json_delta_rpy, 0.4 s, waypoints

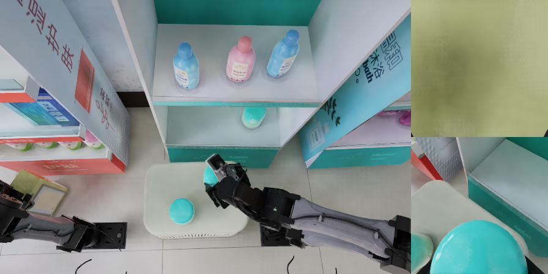R 156 -70 145, 54 44 -72, 63 -77 0, 74. L 117 577 6, 1 0 -100, 43 90 1, 91. Camera -11 -11 955, 34 -3 -94, -1 -100 3

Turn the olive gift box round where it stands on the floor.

{"right": {"position": {"x": -65.0, "y": 9.0, "z": -3.2}, "rotation": {"roll": -0.7, "pitch": -0.3, "yaw": 13.3}, "grip": 0.63}, "left": {"position": {"x": -2.7, "y": -1.5, "z": 0.1}, "rotation": {"roll": -0.5, "pitch": 0.9, "yaw": 1.0}, "grip": 1.00}}
